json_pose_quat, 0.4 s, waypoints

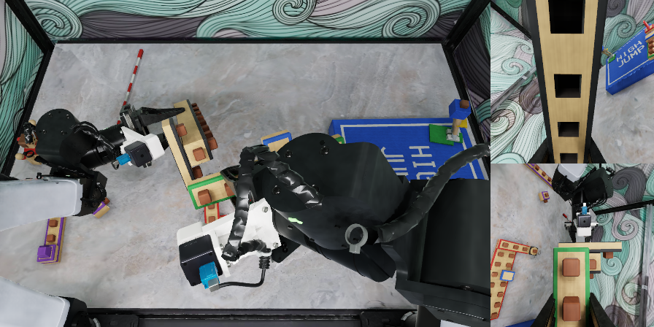R 156 20 350, 51 62 -60, 59 26 76, 31. L 336 121 216, 36 -93 5, -58 -27 -77, 31. Camera -3 7 717, 45 0 -89, 0 -100 0
{"right": {"position": [0.156, 0.020, 0.350], "rotation": [0.085, 0.424, 0.788, 0.438], "gripper": 0.031}, "left": {"position": [0.336, 0.121, 0.216], "rotation": [0.117, 0.347, -0.594, 0.716], "gripper": 0.031}}

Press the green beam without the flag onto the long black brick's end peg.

{"right": {"position": [0.161, 0.023, 0.356], "rotation": [0.089, 0.420, 0.779, 0.456], "gripper": 0.018}, "left": {"position": [0.323, 0.112, 0.215], "rotation": [0.130, 0.321, -0.605, 0.717], "gripper": 0.018}}
